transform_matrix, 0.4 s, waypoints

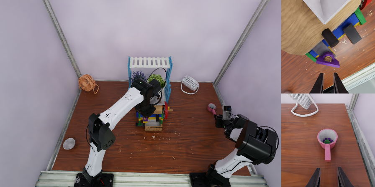R 364 -463 53, 87 0 -50, 1 -100 0, 30. L 291 34 197, 5 -5 -100, -67 -74 1, 18. Camera -115 58 882, 64 0 -77, 0 -100 0
right matrix: 0.501 0.006 0.865 0.364 0.006 -1.000 0.003 -0.463 0.865 0.003 -0.501 0.053; gripper: 0.030
left matrix: 0.743 -0.668 0.048 0.291 -0.666 -0.745 -0.052 0.034 0.070 0.007 -0.997 0.197; gripper: 0.018

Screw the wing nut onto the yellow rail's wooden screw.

right matrix: 0.500 0.007 0.866 0.364 0.006 -1.000 0.004 -0.462 0.866 0.003 -0.500 0.053
left matrix: 0.974 0.224 0.031 0.296 0.225 -0.973 -0.051 0.030 0.019 0.057 -0.998 0.186
